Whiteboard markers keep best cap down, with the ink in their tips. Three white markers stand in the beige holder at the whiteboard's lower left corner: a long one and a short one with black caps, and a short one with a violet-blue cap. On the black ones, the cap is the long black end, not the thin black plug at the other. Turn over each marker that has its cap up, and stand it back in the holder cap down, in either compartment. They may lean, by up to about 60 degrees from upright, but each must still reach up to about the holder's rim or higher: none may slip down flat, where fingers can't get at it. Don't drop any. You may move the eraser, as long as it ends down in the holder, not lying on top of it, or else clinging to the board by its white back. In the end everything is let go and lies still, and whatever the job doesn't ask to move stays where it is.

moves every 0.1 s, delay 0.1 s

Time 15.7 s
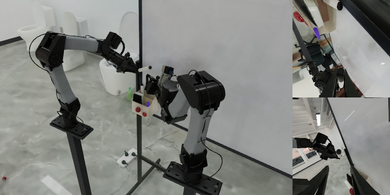C533 R508627492469481593585538536052 L492637518586551492540444573016

R495493501 L498503494
R497496501 L499502496
R499498500 L500501497
L500500498
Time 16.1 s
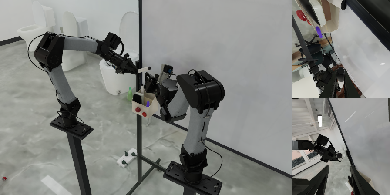C533 R506625492468478592584538538052 L491637517585551491540445574016

hold
hold
hold
R498496508
R495493515499499500500
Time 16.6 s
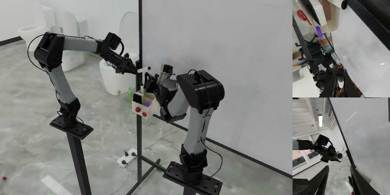C533 R506625493467478592584538539052 L491637517585551491540446574016

R495494515
R496496513
R497499512
R498500512
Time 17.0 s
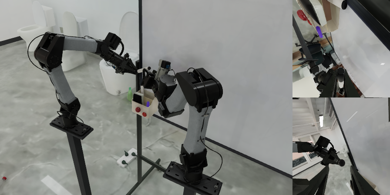C533 R503622497466478591583538541052 L491637517585551491540446574016

R499501509
R500501509
R500501509
R500501510
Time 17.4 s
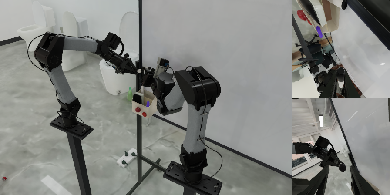C533 R502621500465478591583538541052 L491637517585551491540446574016

R501501509
R501502508
R502502506
R503503504
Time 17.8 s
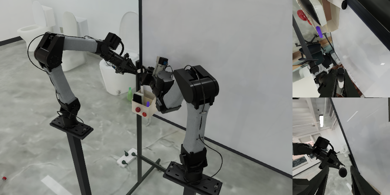C533 R501621502465478591583538541052 L491637517585551491540446574016

R504503503
R504503503
R504503503
R504503503
R503502502
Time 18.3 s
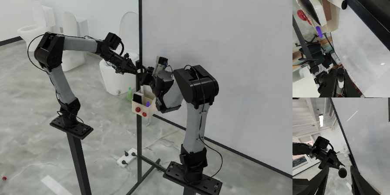C533 R501621502465478591583538541052 L491637517585551491540446574016

R503501502
R502501501
hold
hold
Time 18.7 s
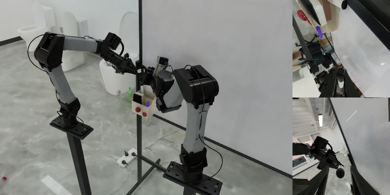C533 R502622503466479592583538540052 L491637517585551491540446574016

hold
R500500500499500500460
R500500500499500500460
R500498500500500501470
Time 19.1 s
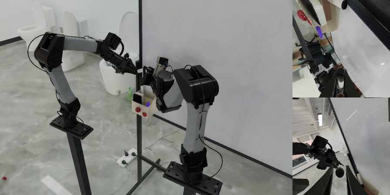C533 R502622503466480592583538540024 L491637517585551491540446574016

R500497499501500501484
R500497499501500501485
R500497500501500501485
R500497500
R500497499 L500500500500500500537
R500497500 L500500500500500500537
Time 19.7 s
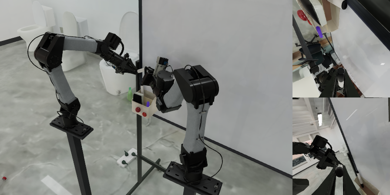C533 R502622503466480592583539540016 L491637517585551491540446574022

L500500500500500500525
hold
hold
hold
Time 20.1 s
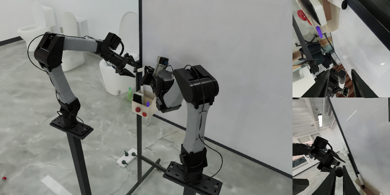C533 R502622503466479592583539540016 L491637517585551491540446574052

L490494501
L479488502
R501503502498500497490 L473479505
R502504503497499495490 L473471509505501496500
R504507507494498489490 L485473508506502495500
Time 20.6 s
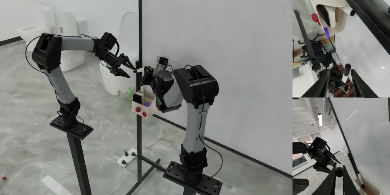C533 R502623503465481592583539539016 L483637515583554489542452577052

R505505509492496485490 L495480507507502495500
R505500509493494482490 L501487505505502496500
R504493508495492482490 L501490505503501497500
R503493507495491481490 L501490505503500498500
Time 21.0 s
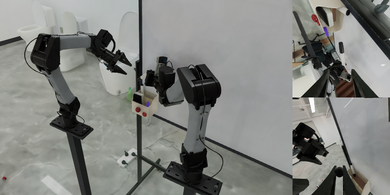C533 R504630508463503593588532535016 L481633516585552489542448575052

R502495507495491481490 L501491505502500498500
R502495507496491480490 L501493505
R502495508496491480490 L500496503
R503497510495491480490
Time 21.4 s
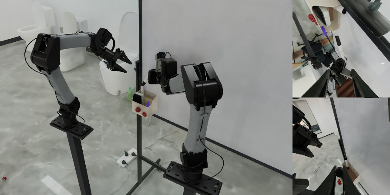C533 R506634512459523588591520537016 L481631517586551490541446573052

R503501511494491480490
R504507513492491480490
R504513513491491479490
R504514512493492482490 L500502501
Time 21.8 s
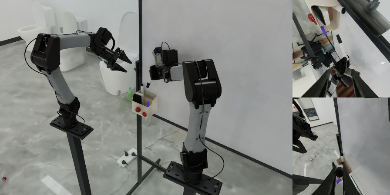C533 R508635516460542581591507541016 L481630517586551490540445573052

R503512509496493486490 L500502501
R502512506497494489490
R502512505497495491490
R502512504498497494490
